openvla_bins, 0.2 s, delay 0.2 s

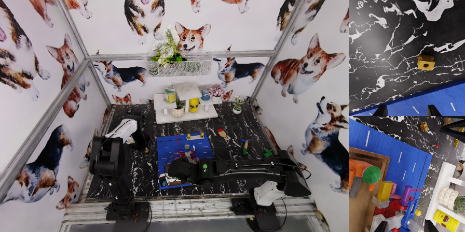R 13 234 716, -36 4 93, -36 -93 -10, 33. L -173 194 878, 14 70 70, 33 -70 63, 40. Camera 863, -2 -66 -75

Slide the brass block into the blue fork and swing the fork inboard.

134 132 122 135 126 121 95 132 129 132 129 130 137 113
